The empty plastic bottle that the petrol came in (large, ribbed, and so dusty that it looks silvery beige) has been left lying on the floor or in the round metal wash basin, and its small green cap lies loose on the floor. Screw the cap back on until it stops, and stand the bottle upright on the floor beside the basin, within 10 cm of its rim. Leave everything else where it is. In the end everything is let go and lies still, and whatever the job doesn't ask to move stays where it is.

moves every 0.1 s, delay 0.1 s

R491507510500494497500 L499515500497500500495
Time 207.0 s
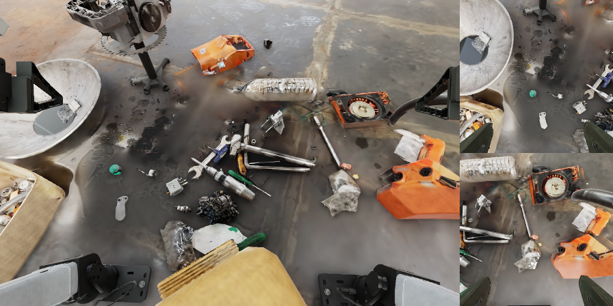C562 R582567304499589545600502497092 L413566309502588547600498500091

R482513520500488493500 L498529500493500500495
R483514520500488493500 L498528500494500500500
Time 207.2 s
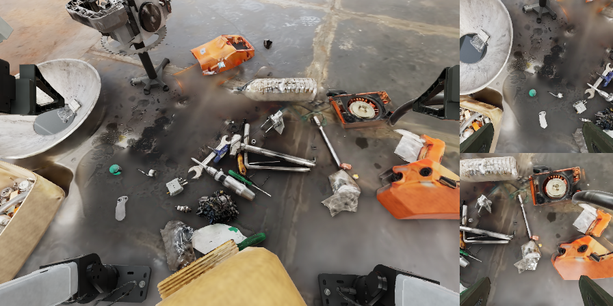C562 R579568307498589546600501502092 L413570309503590544600497501088

R483516521499486491500 L498528500494500501495
R483516523500485489500 L497531501494500501495
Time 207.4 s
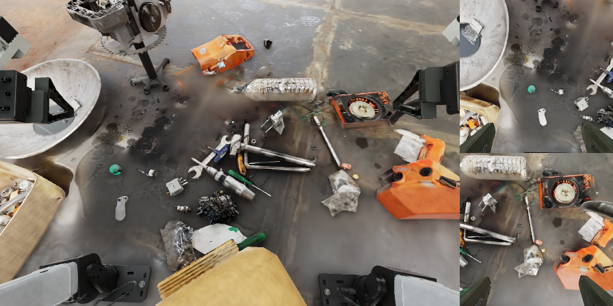C562 R576571310497589545600498509092 L413575309503591540600496501086

R484513520500486490500 L497526500494500501500
R484516520499486490500 L497528500494500501495
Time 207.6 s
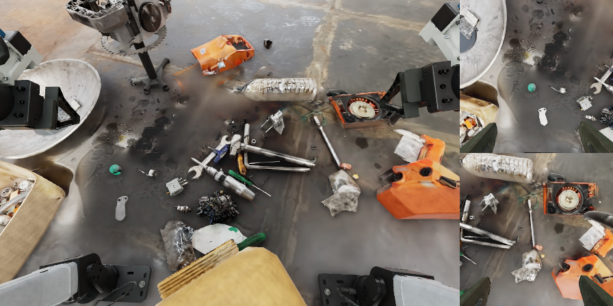C562 R572574314497589545598494518092 L413580308503593536600496501084

R482516524500484489500 L496532502493500501495
R485514521500486490500 L497529501493501501500
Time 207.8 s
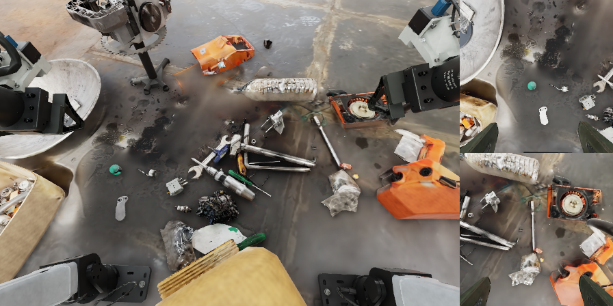C562 R569576318498589546596490525092 L413585308503594533600497502080

R484516521499485489500 L496532501493501501494
R482516524500484489500 L496534502493501502494
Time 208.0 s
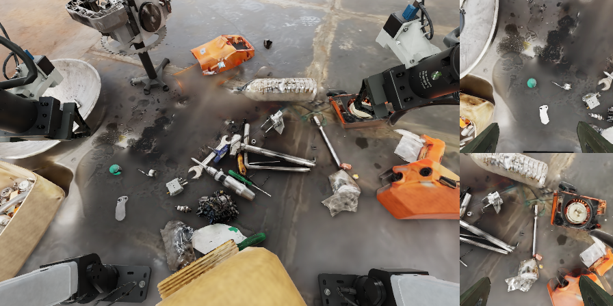C562 R566579321498589545594486532092 L412590308503596529600496502077

R484513521501486490500 L497529501493501502500
R483516522500485490500 L496532501492501501495
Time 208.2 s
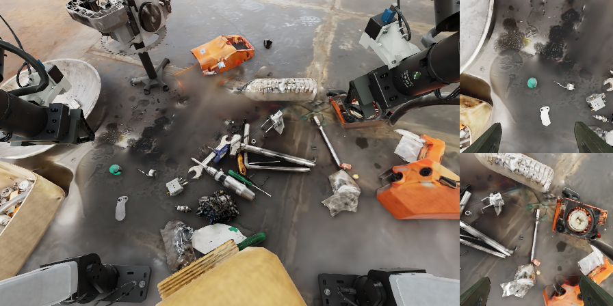C562 R562582325498589545590482540092 L412596308503597524600497503074

R481515524501483489500 L497534502493501501495
R483513521500485490500 L498530501493502501500
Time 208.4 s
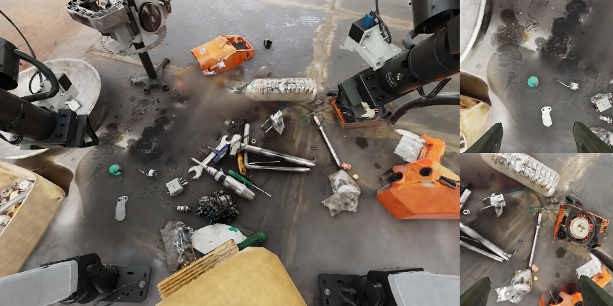C562 R559584329498589545586478546092 L411601309502598521600497503070

R482514523500484489500 L497532499492502501494
R480511527503483489500 L497533501493502502495
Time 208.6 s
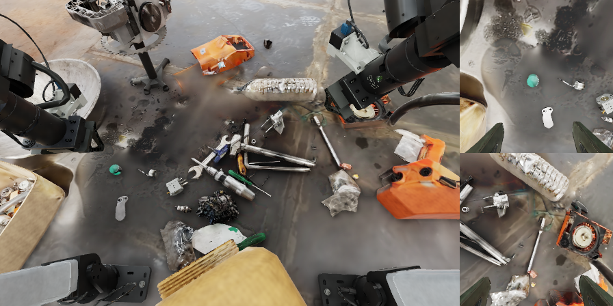C562 R556589331499591542581476553092 L411607308503599516600497503067

R482505526504485491500 L497529501493502501500
R481504527504484490500 L497532500492502501494
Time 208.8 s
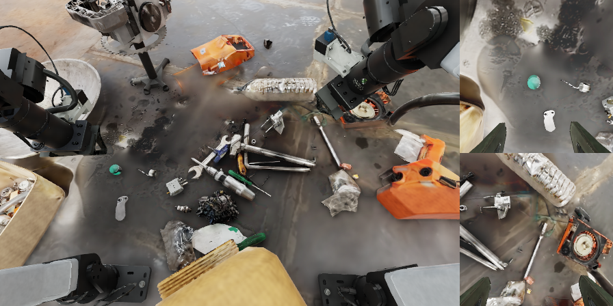C562 R552593335499591541575473560092 L410613308502599511600497503065

R480502531505482490500 L497535501492502501494
R481500528505484491500 L498530500493502501500
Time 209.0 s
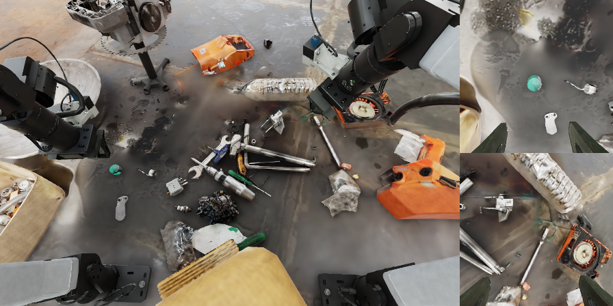C562 R549595339500590543569469566092 L410618309502600508600497504060

R480504528503483490500 L498532499492502501495
R478504532504482490500 L497534501492502501495
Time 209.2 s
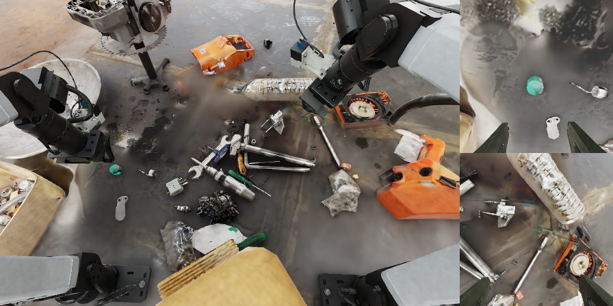C562 R547598341500591541562468571092 L410623308502600503600497504058

R480501529505484491500 L498530500493502501500
R479504528504483491500 L499519498495502501500
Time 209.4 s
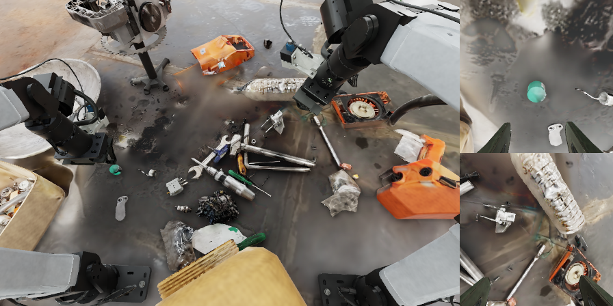C562 R543600346500591542554465576092 L409629308503600498600497504056

R477504531504482490500 L500505500
R480501529505485492500 L500501502
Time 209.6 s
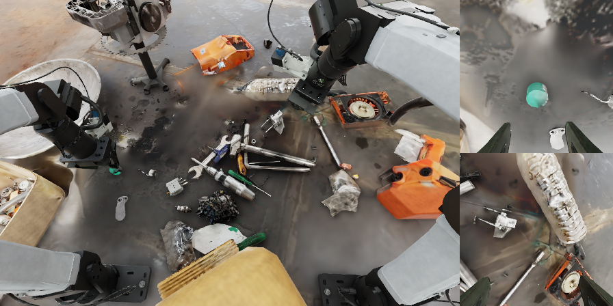C562 R540602350500591542547463580092 L409630308502600497600498504056

R478505529504483491500 L500501502
R477506531504482490500 L500501502
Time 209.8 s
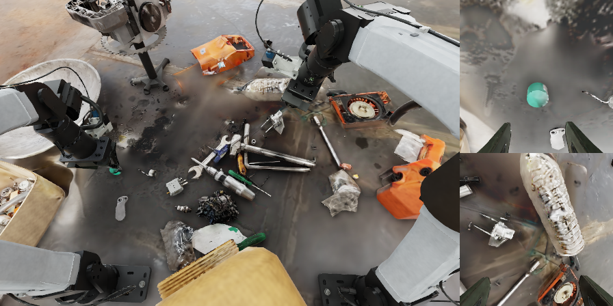C562 R537605353500591542539461584092 L409630308502600497600498504056

R479503528504484491500 L500501502
R479506526503484491500 L501501501
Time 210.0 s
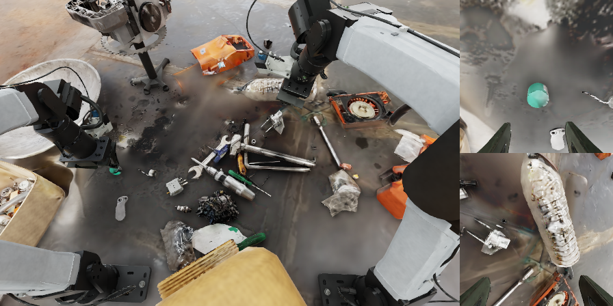C562 R533608357501590543530459586092 L409630308502600497600498504056

R480505527504484491500
R480504526504484491500
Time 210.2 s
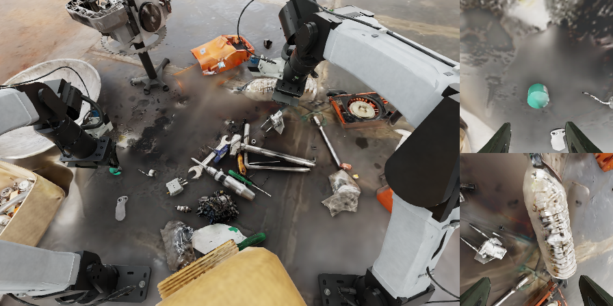C562 R530609361500590544522457588092 L409630308502600497600499503056

R486503517502488493500
R488501514502490494500
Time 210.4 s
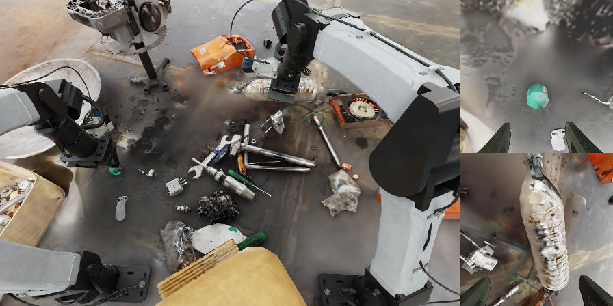C562 R527612364501590544515457589092 L409630308501600497600499502056

R489499514502491495500
R488499515503491495500
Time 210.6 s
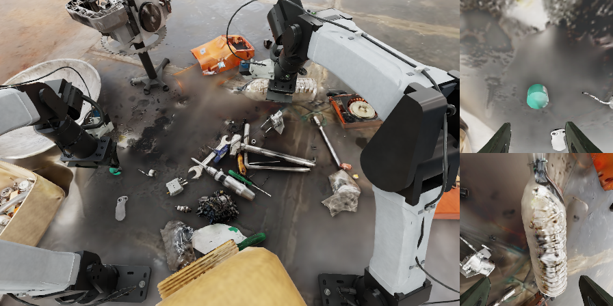C562 R526612366501590544511456589092 L409630308501600497600499502056

R489501513502492495500
R490501510502493496500
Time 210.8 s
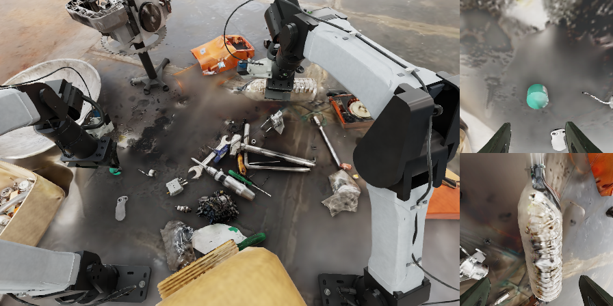C562 R525613367501590544506456590092 L409630308501600497600499502056

R491499510502494496500
R491498510502494497500
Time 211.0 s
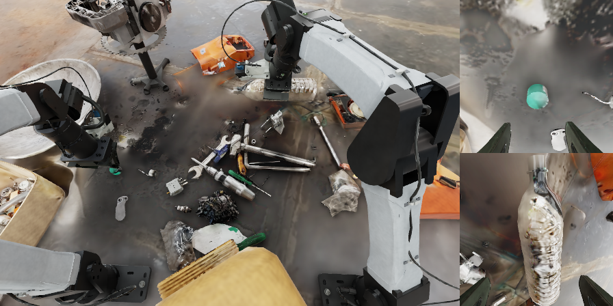C562 R524614368501590544503456590092 L409630308501600497600499502056

R491498510502494497500
R492499509502495497500
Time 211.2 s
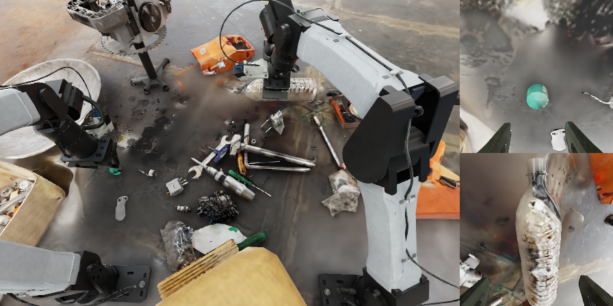C562 R523614369501590544501456590092 L409630308501600497600499502056

R493499506502496498500
R495497504502497498500
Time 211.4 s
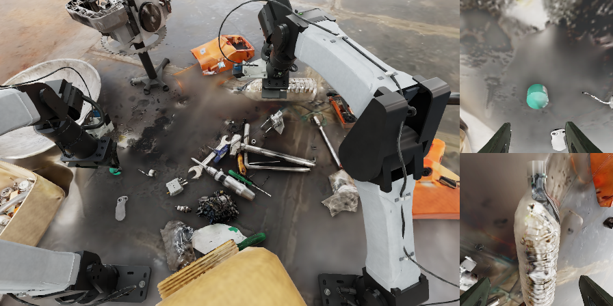C562 R522615370501590544499456590092 L409630308501600497600499502056

R496496504502498499500
R496496504
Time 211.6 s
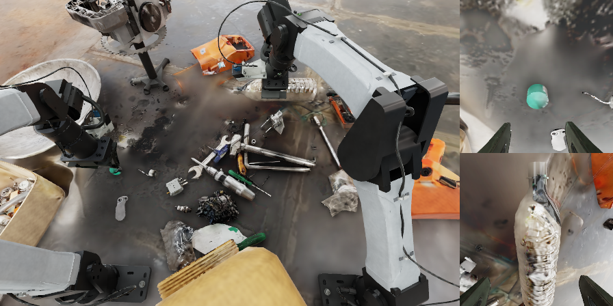C562 R522615370501590544499456590092 L409630308501600497600499502056

R496496504
R496496504
R496497503
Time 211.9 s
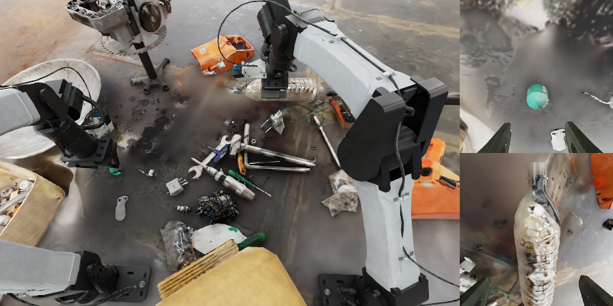C562 R522615370501589545498455589092 L409630308501600497600499502056

R498498502
hold
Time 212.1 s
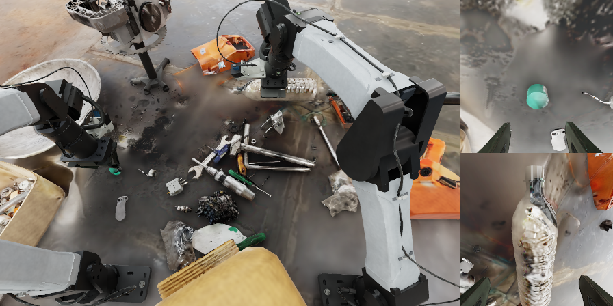C562 R521614371501589546497454589092 L409630308501600497600499502056

hold
hold
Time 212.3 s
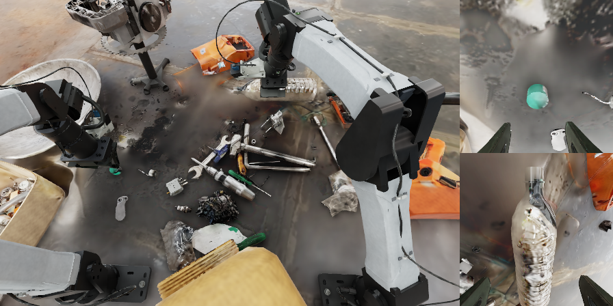C562 R521614371501589546497454589092 L409630308501600497600499502056

hold
R507512506499501500500 L500508503
R514524512498501500500 L500516505
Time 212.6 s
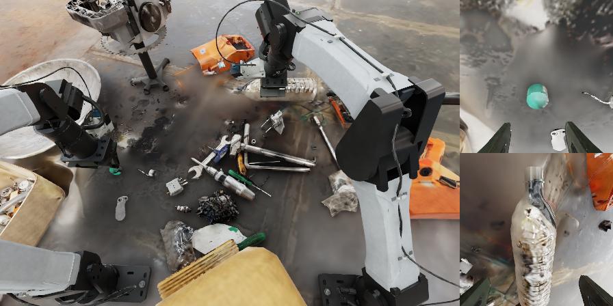C562 R521615371501589546497454589092 L409631309501600498600499502056

R513524512 L500515502
R514525513 L501514499
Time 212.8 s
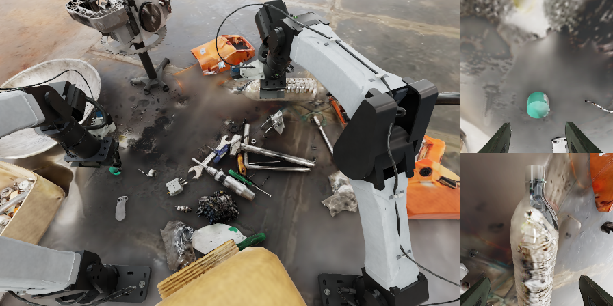C562 R523620372502590544496456590092 L409634309501600497600499502056

R512521514 L500512500
R507513512 L500509499
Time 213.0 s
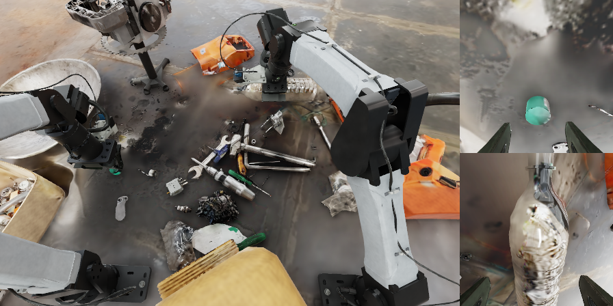C562 R524624375503590544497456590092 L409636310501600498600499502056

R505514510 L500509498
R504514510 L500509500
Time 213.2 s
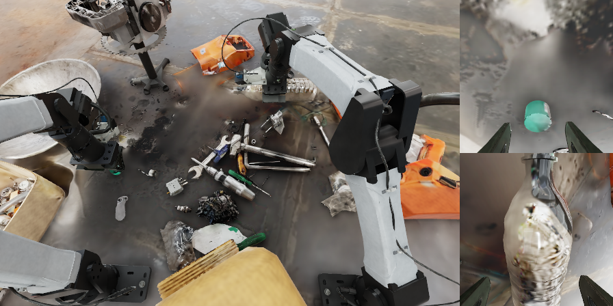C562 R525626376503590544496456590092 L409638309501600497600499502056

R503513511 L500510500
R504509508 L500507498
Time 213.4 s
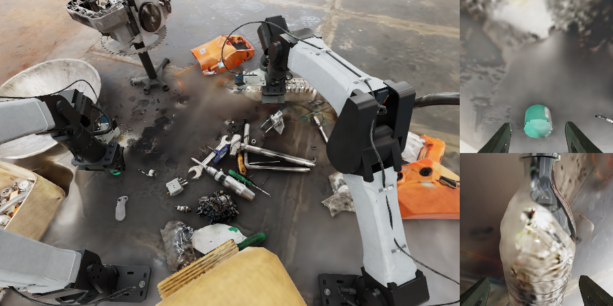C562 R525629377503590544496456590092 L409640310501600497600499502056

R504508507 L500503499
R504506507
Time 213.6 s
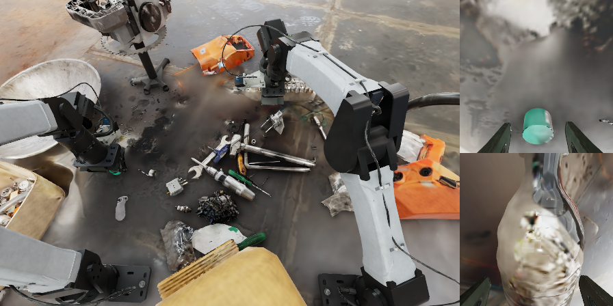C562 R525631378503590544496456590092 L409640309501600497600499502056

R503506508
R504507508
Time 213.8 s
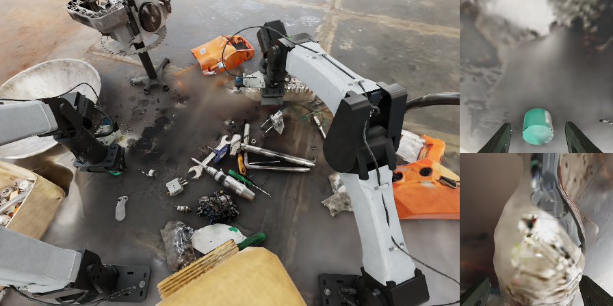C562 R525631378503590544496456590092 L409640309501600497600499502056

R504508507
R504508507
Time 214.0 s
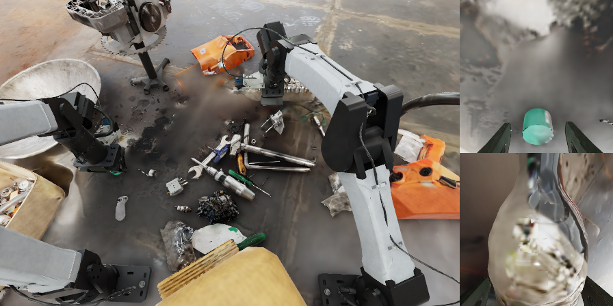C562 R525633379503590544496456590092 L409640309501600497600499502056

R503505506
R503502505
